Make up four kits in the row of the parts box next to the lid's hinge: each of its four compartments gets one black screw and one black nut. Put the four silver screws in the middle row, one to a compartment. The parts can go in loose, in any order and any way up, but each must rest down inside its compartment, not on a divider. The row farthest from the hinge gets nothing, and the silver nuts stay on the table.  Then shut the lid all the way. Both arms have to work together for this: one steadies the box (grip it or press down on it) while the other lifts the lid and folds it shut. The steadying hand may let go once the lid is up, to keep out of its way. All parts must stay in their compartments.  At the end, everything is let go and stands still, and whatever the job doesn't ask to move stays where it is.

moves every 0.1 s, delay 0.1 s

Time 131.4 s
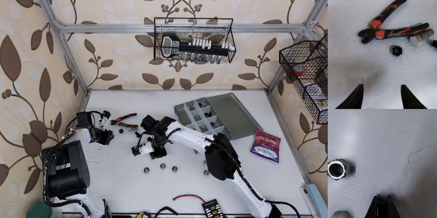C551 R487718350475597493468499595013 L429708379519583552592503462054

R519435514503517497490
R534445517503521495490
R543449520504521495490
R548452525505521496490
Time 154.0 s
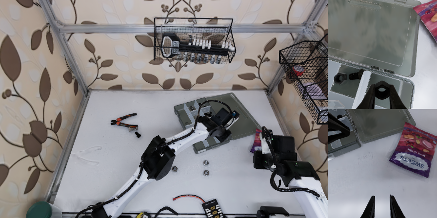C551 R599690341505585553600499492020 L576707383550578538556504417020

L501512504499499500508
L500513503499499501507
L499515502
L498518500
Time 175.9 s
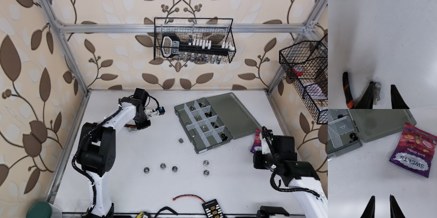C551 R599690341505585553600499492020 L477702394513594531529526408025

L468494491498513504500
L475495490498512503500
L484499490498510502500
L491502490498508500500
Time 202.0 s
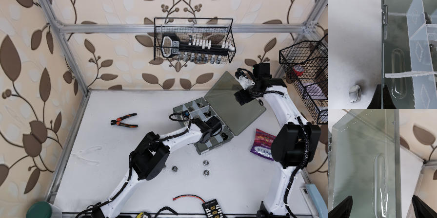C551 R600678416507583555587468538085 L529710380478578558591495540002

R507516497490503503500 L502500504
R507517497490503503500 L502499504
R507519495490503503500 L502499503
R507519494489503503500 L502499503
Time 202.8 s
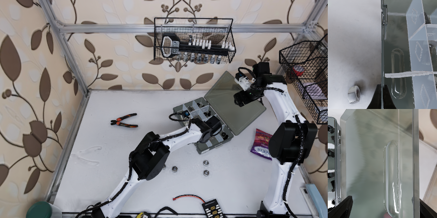C551 R599681413500590543590481538085 L529710381479578559591494540003

R510511502497501498500
R510510503498501498500
R509509503498501498500
R507506502
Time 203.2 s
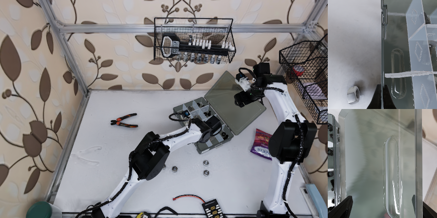C551 R600683413500591541591483538085 L529710381479578559591494540003

R504502502
R502500500
R502499500
hold
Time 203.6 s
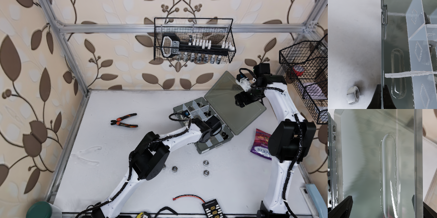C551 R601684414501591541591482538085 L529710381479578559591494540003

hold
hold
hold
hold
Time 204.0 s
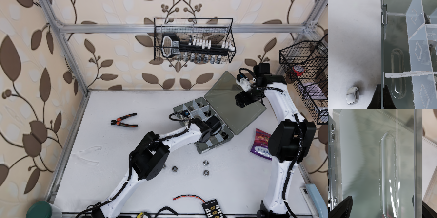C551 R601684413502591541591481538085 L529710381480578559591494540003

R487496495500499502500
R474491490499498503500
R463488485499498505500
R454484480498497507500
R452479477498498508500
R448478473497498510500
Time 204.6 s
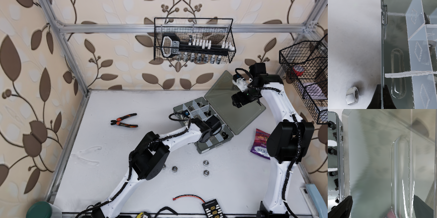C551 R596682412501592540590482539086 L529710381480578559591493540003

R444479471495498513500
R441480469494498515500
R453486473493498514500
R453484472493498517500
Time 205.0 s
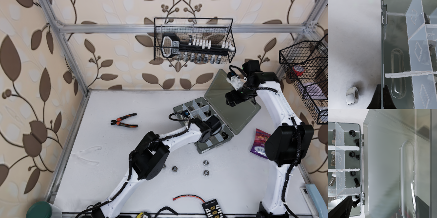C551 R585676408497592540591486539086 L529710381480578559591493540003

R450481471492498519500
R450480471493498520500
R449479469492497523488 L500500500500501501526
R452478471492498525488 L500500500500501501526
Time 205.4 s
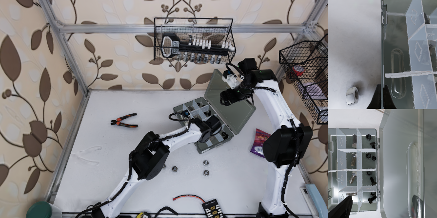C551 R575671403485592537592499539081 L530711382481578559591491541009

R458482474493498521488 L499486492499502503518
R463485476495498516494 L494474480497503509500
R469486479497498512500 L494469477497503510500
R472486481499498510495 L482462471497503511500
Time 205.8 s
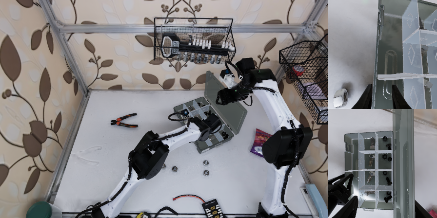C551 R569669400475591533592511539069 L532710383485578560588483544028

R475487482500498509495 L472456465497504512500
R477487484501499508500 L463453460497505512500
R477488485501499507493 L452458462497504513500
R476489485502499507494 L443471465496504515500
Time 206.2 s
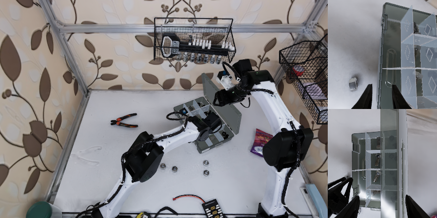C551 R564669398472591532591515539062 L529699378489578562587479543028

R475490485502499506500 L438484467495503516500
R479489488502499506500 L448491472495504517500
R477490488503499506500 L447490475495504517500
R476493487503500506500 L445488474496505516500
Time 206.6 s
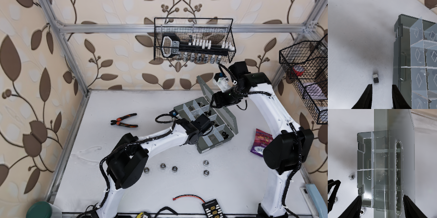C551 R560670395471590531591516539059 L519696372488578561587478545028

R472494485504500506500 L437488469495505517500
R476493488503500505500 L448488474495505517500
R476495489503500504500 L450487476495506516500
R476499490504501504500 L448492473494506517500
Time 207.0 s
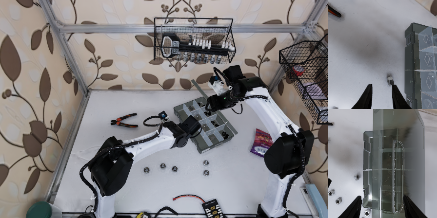C551 R554671392469590531590517540059 L508693369488577562586477545028

R473503487503501504500 L437496467493506518500
R478500490503501504500 L448494472493506518500
R476505490503501504500 L449493473494506517500
R474510489504501504500 L448495471493506517500
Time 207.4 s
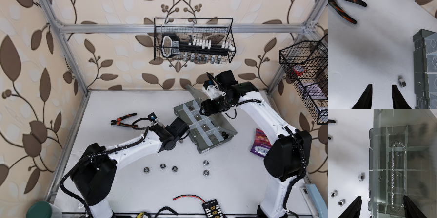C551 R548675389468590531590518540059 L498691365488577563586476545028

R473513488504501503500 L444500468492506518500
R472517489504501503500 L455498473492506518500
R473520492504502504500 L469500479493506518500
R477517494505502504500 L477504481492506518500
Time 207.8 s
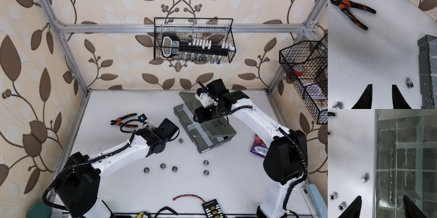C551 R541684385468590530589518541059 L489689362489576564586475545028

R480517496505502504500 L477507480491506518500
R482515499506502504500 L477507480491506518500
R484515499505502504500 L477507480491505518500
R488508500504502504500 L477507480491504517500
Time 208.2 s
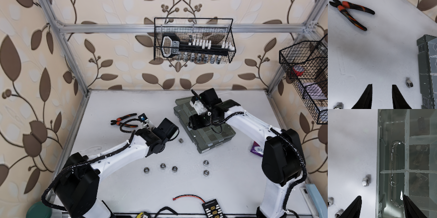C551 R536693383468590531590518541059 L489688362489576564587477543028

R489508501504502504500 L478505481492503516500
R491509501503502504500 L480505483493502514500
R492513498502501503500 L483506486493501511500
R492513497 L487507488494500508500
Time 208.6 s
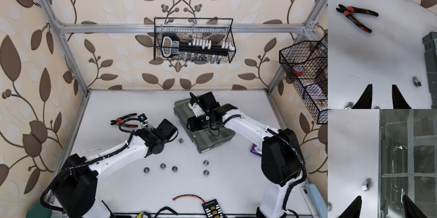C551 R535696383467588533590518540059 L485688360484576563590485541028

R493511497 L491507490495500506500
R493512498 L494505493496500504500
R494513498 L497503495497500502500
R494515497 L499502498
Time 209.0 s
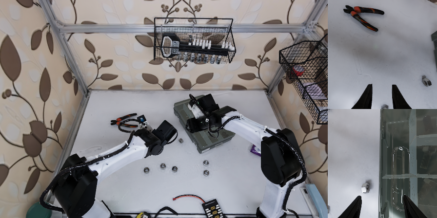C551 R534698384466588535590518540059 L483689358480578559591493541028

R495516496
R495513496
R495510496 L502500501
R495508496 L502500501
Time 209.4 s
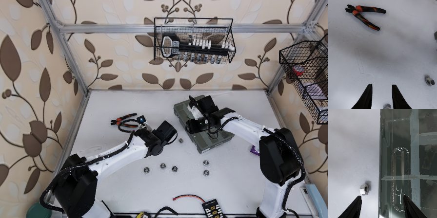C551 R534700384466588534590518541059 L482689357479578559591494541028

R495507496 L502500501
R496508495 L502500501
R496508495 L502500501
R496506496 L502500501
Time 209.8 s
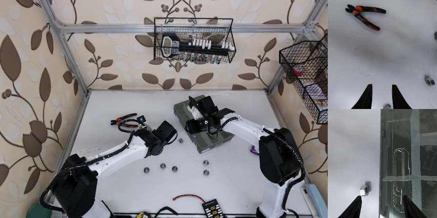C551 R533701383466587535590519540059 L482689357479578559591494541028

R497503498
R499503498 L502500501
R500503498
R501503497
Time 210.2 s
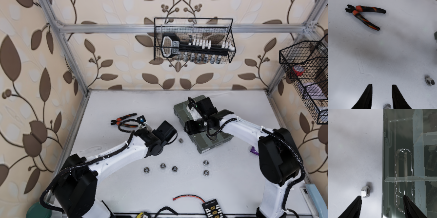C551 R532701383465587536590519540059 L482689357479578559591494541028

R501503497
R501503497
R501503497
R501503497
R501503497
R501503497
R501503497
R501487498
R500471500500500500500
R510454492
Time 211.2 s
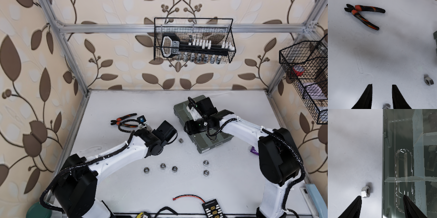C551 R532701383466587535590519540059 L483689357480578559591493541028

R517438487
R525435481505500502500
R526437479507500504500
R527449480507500504500
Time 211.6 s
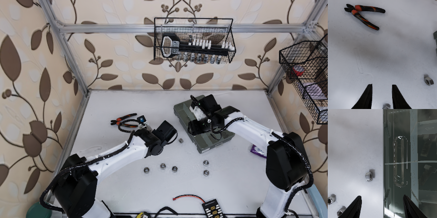C551 R537689376467589533590519539059 L483689357480578559591493541028

R523469483504499502500
R519479486503499501500
R515481489503498501500
R514478490504498502500
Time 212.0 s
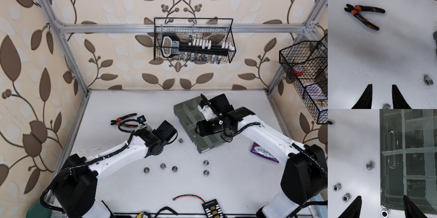C551 R543686371468589532591519538059 L483689357480578559591493541028

R512474493506498503500
R510474495507498503500
R509477496506498502500
R508478497506499502500
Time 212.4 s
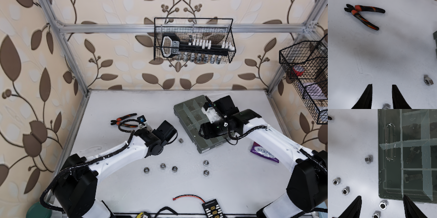C551 R547685367468589532590519538059 L483689357480578559591493541028

R509479498505499502500
R509479497506499503500
R507479499506499503500
R505479501506498503500
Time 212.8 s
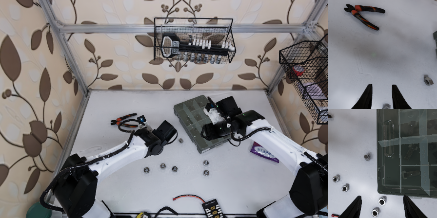C551 R549684365468589531591519538059 L483689357480578559591493541028

R502479504506498503500
R502480504506498502500
R502480504506499502500
R501480505506499502500
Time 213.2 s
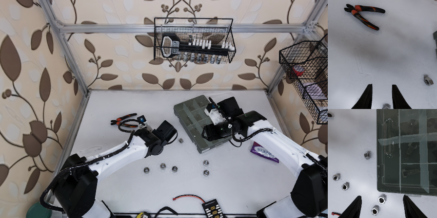C551 R549684364468589531590519538059 L483689357480578559591493541028

R501481505506499503500
R500484505505499502500
R499488505504500502500
R498493504
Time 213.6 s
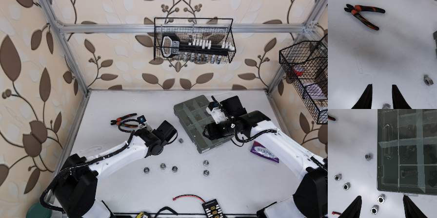C551 R550680365466587535590519540059 L483689357480578559591493541028

R498497502
R499498502
R499498502
R499498502
R499499502
R499499502
hold
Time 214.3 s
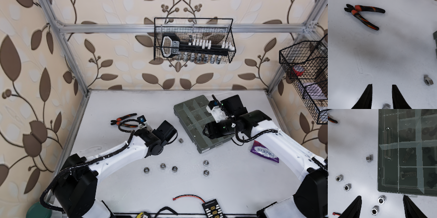C551 R550679365465587535590519540059 L483689357480578559591493541028

hold
hold
hold
hold
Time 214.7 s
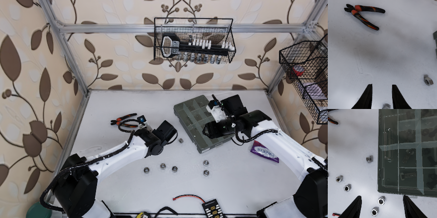C551 R550679366465587536590519540059 L483689357480578559591493541028

hold
hold
hold
hold
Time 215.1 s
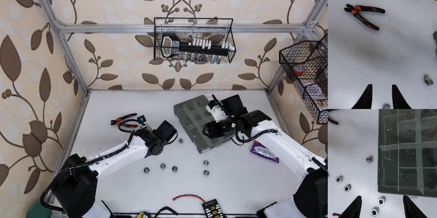C551 R550679366465587536590519540059 L483689357480578559591493541028

hold
hold
hold
hold
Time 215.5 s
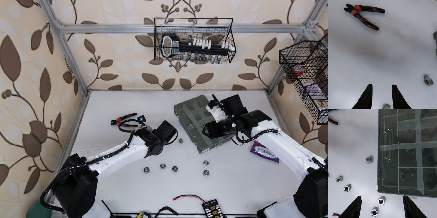C551 R550679366465587536590519540059 L483689357480578559591493541028

hold
hold
hold
hold
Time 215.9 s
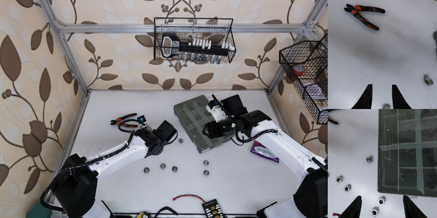C551 R550679366465587536590520540059 L483689357480578559591493541028

done
